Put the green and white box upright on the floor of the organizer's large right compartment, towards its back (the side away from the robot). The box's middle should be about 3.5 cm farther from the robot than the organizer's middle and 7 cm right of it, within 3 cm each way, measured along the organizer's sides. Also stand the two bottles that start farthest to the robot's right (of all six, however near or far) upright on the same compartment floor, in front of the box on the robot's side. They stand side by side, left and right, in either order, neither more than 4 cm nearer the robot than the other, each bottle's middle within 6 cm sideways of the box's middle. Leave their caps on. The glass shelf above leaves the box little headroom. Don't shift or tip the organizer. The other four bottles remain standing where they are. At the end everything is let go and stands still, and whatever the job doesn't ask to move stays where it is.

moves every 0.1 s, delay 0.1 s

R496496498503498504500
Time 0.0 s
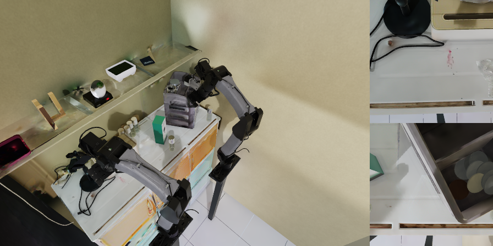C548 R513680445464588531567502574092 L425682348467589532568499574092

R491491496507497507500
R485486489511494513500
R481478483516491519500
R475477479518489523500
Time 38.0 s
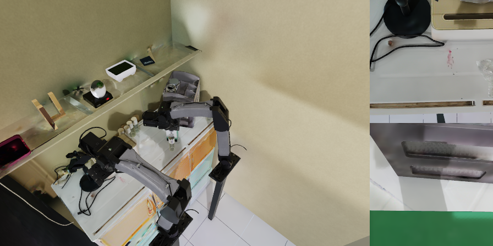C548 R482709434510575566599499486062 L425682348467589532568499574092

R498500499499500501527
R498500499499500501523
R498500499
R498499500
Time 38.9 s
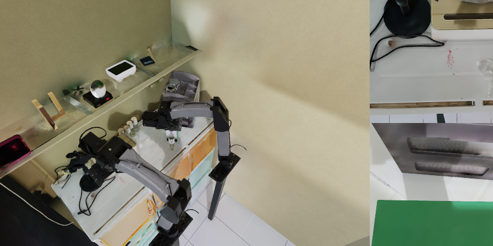C548 R481708431507575565599501488088 L425682348467589532568499574092

R506492471500480499500
R512492475500476499500
R513491484501474500500
R510491490501472501500
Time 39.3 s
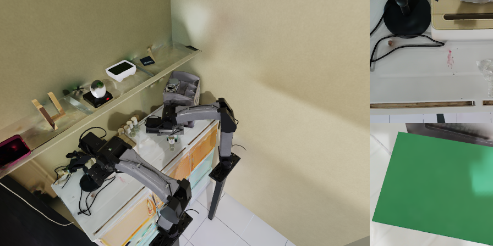C548 R483707422497576565600498507088 L425682348467589532568499574092

R508491496502471502500
R506491499503470502500
R504490502504470503500
R501489504505471504500
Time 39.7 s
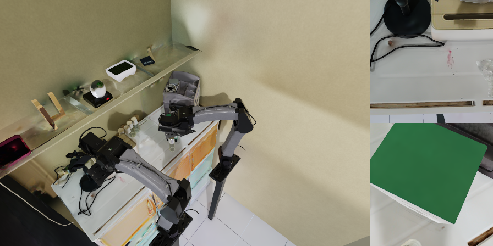C548 R489706420481576562594497533088 L425682348467589532568499574092

R499489505505471505500
R497489504506470506500
R495488503507470508500
R493487502508469510500
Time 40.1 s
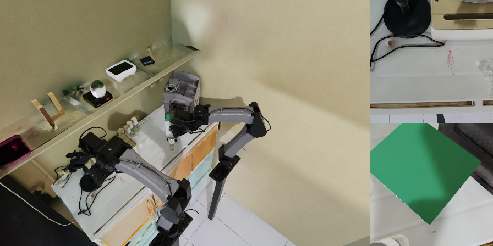C548 R493705422465574558584497555088 L425682348467589532568499574092

R490486500509469512500
R489484499509469514500
R487483498510469516500
R486481497511470518500
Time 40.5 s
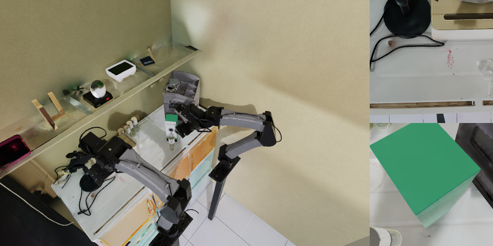C548 R496705424447569550568499573088 L425682348467589532568499574092

R486479495512470521500
R485476494513470523500
R486474494514471525500
R486471494515471527500
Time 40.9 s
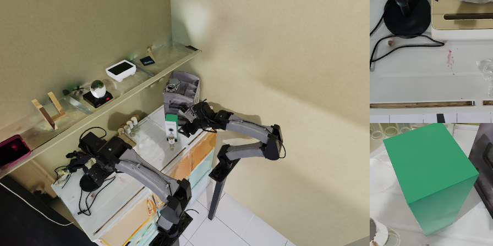C548 R497705426431559541553502585088 L425682348467589532568499574092

R487470494516472528500
R488468493517472528500
R490465493517473529500
R492464493518473529500
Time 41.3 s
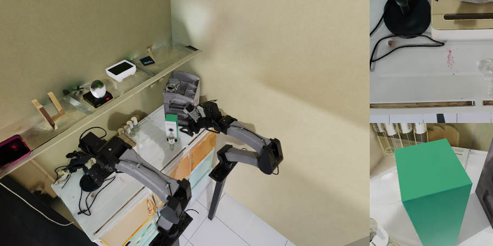C548 R498705428415543532538507592088 L425682348467589532568499574092

R494467494517476526500
R496471493517479522500
R496476493515482518500
R497481493513486513500
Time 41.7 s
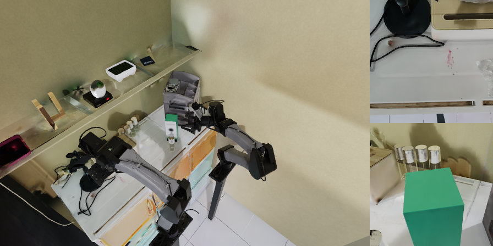C548 R498701431405523523525507597088 L425682348467589532568499574092

R497485493511489509500
R499488495510492507500
R500493498508494506500
R501497500506496505500
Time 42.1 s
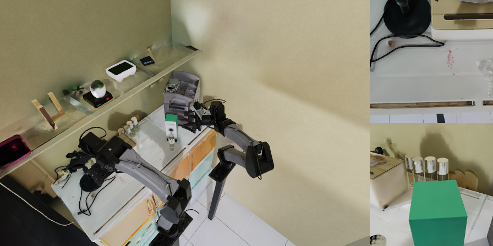C548 R498699431403516517518505598088 L425682348467589532568499574092

R501497499506496505500
R500494497506496505500
R499492496507496504500
R499492495506496504500
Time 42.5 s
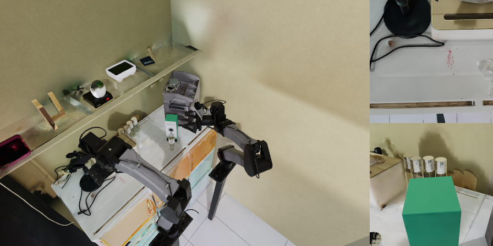C548 R499701432403515517518506598088 L425682348467589532568499574092

R499492495506496504500
R499493496506496504500
R500493497505497503500
R500494498504498502500
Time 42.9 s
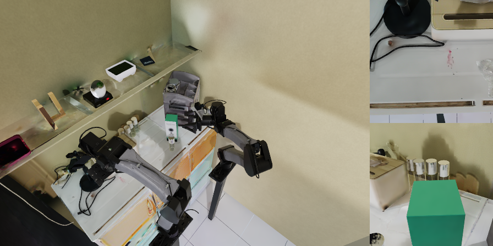C548 R498700431402513515516503599088 L425682348467589532568499574092

R500496499503499501500
R500498499
hold
hold
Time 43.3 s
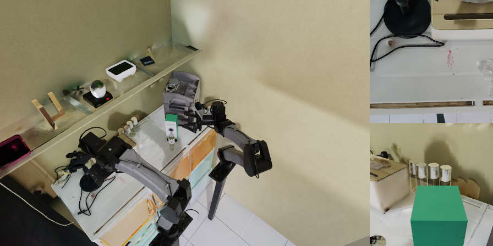C548 R498698431402511514514501599088 L425682348467589532568499574092

hold
R491502507503503502500
R483502513506505503500
R477507514504505503500
R477508514502506502500
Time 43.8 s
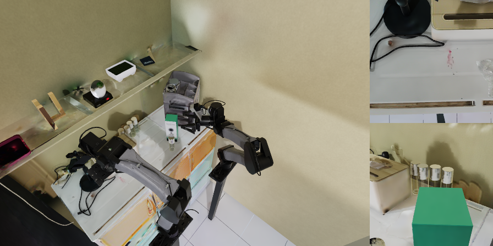C548 R495700431401509512512499599088 L425682348467589532568499574092

R481505513501506502500
R485502511501506501500
R490498510502505502500
R491500508501504501500
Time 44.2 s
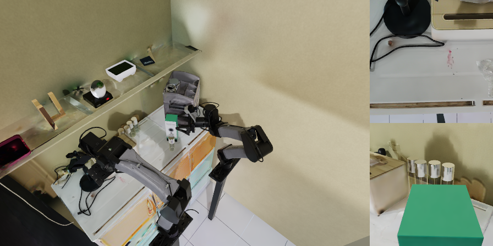C548 R489704432401510513513500599088 L425682348467589532568499574092

R492501507500503500500
R491503505
R491502504499502500500
R491501504499502500500
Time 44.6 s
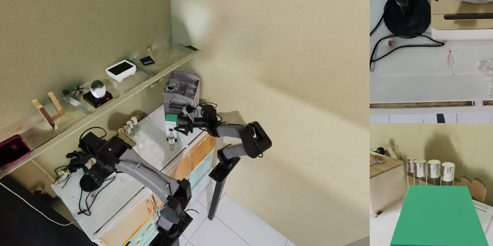C548 R487706432401511512512500599088 L425682348467589532568499574092

R491501504498502499500
R493499505
R495497505500503500500
R496495506500503501500
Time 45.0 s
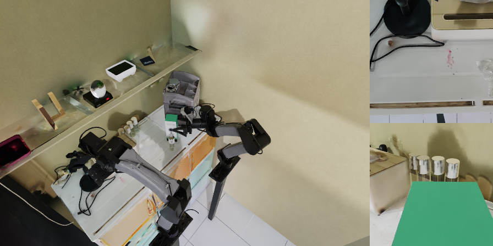C548 R485708432401512511511502599088 L425682348467589532568499574092

R496495506500503501500
R496495506500503501500
R497495506500503501500
R498494505
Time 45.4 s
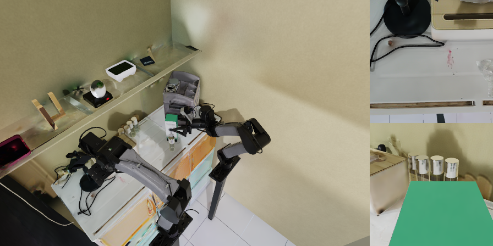C548 R485708432401512511512502599088 L425682348467589532568499574092

R498494505
R498494503
R498495502
R499496501
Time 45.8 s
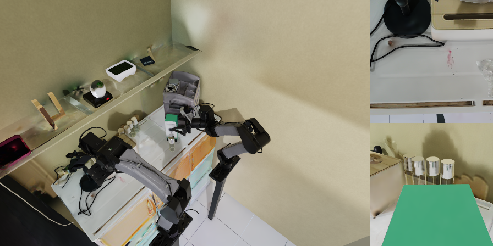C548 R484707433402512514514502599088 L425682348467589532568499574092

hold
hold
hold
hold
R500500500500500500460
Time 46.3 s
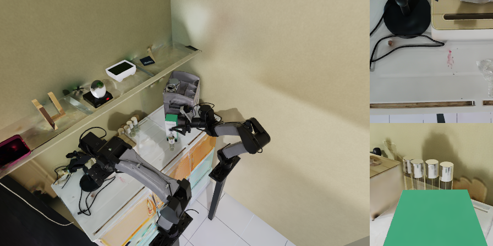C548 R484706434402511514514502599088 L425682348467589532568499574092

R500500500500500500460
R500500500500500500460
R500500499500500500460
R500500499500499500460
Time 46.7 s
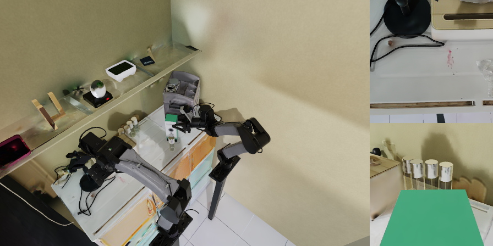C548 R484706434402511514514502599054 L425682348467589532568499574092

R500500499500500500460
R501496498498499499490
R502492497496499497490
R504469497496498501490
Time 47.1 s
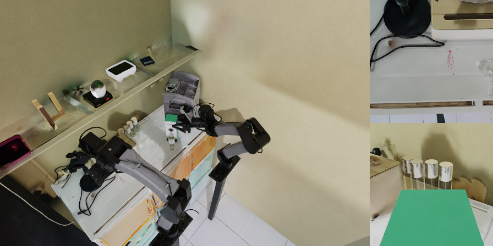C548 R484706434402512514514503599054 L425682348467589532568499574092

R508447497498498506490
R514428497501498512490
R519421497503498515490
R524424495502498515490
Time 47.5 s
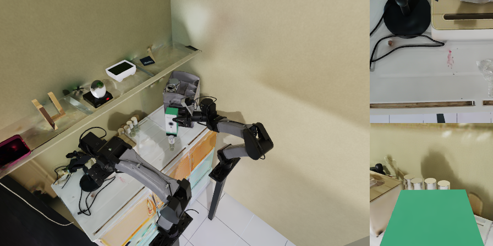C548 R486692435401506515515504599054 L425682348467589532568499574092

R525427494501498514490
R528428493501499513490
R530427493501500512490
R533428494502501511490
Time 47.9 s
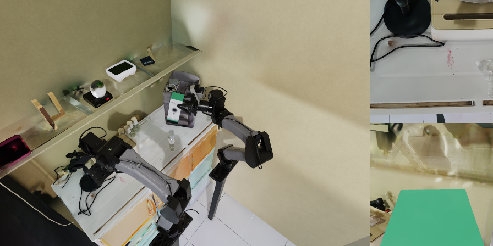C548 R495667437402490519518504598054 L425682348467589532568499574092

R534429496503503511490
R534436502504506509490
R533440506506508508490
R530453514507510505490
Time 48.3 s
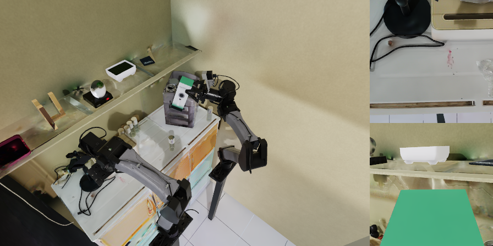C548 R504649440405481525525504597054 L425682348467589532568499574092

R526465522507511504490
R521478525505510502490
R519487532504510502490
R519489534505511501490
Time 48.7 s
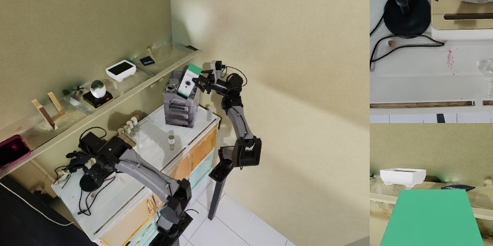C548 R513639447409477534535500594054 L425682348467589532568499574092

R520488536507513501490
R516487523507510501490
R516487524509511501490
R517488530510513501490
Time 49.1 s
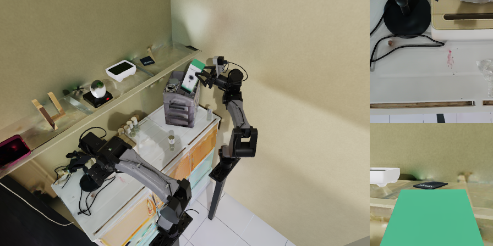C548 R517640458412477541542502591054 L425682348467589532568499574092

R520491539509515501490
R518492533508514501490
R517492528508513501490
R515488523509512500490
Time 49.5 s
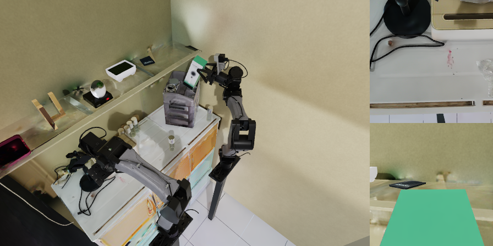C548 R520641469415477547549501587054 L425682348467589532568499574092

R515487522510511500490
R515489521509511500490
R514490517508510500490
R512489514507509500490
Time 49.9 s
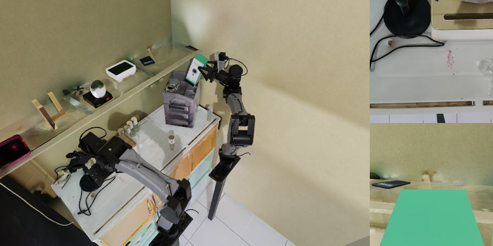C548 R522642476417477552553499585054 L425682348467589532568499574092

R511488512507508500490
R511488511507508500490
R511490512507508500490
R511491512506508500490
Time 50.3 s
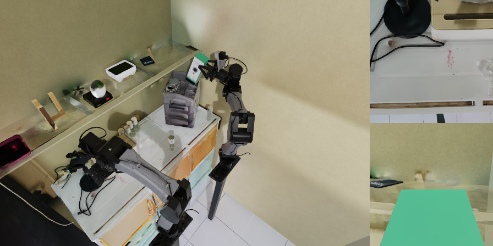C548 R523642478418477553555498584054 L425682348467589532568499574092

R511490510506508501490
R511489507507507501490
R510488505507507501490
R509488504507506500490
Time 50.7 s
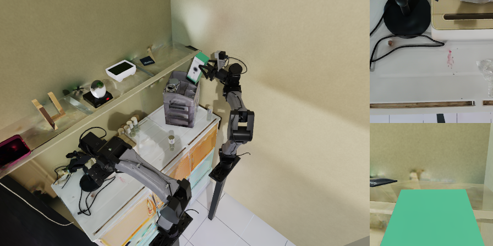C548 R523643480419477554556498583054 L425682348467589532568499574092

R509488503506506500490
R509488503506506500490
R509489503506506501490
R507490502505505501490
